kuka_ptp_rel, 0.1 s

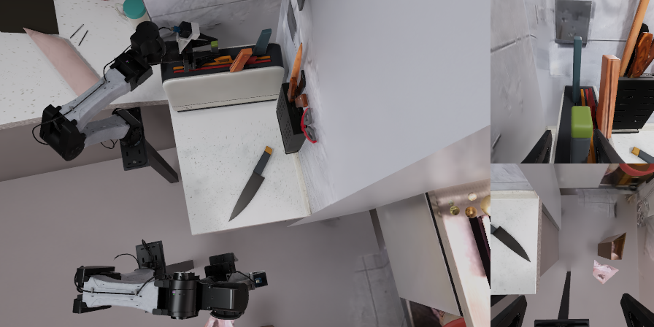R joints -13 76 96 -84 -6 -11, 268 -275 308, 45 1 -89, -1 -100 -1, 95. L joints 38 57 42 5 40 4, 326 343 315, 99 -5 -12, -5 -100 4, 42. Camera 302 -201 1382, 4 19 -98, 98 -20 0

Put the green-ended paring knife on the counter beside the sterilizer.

L: PTP_REL {A1 0.11, A2 0.04, A3 0.06, A4 -0.16, A5 0.26, A6 0.10}
L: GRIP(42.0)
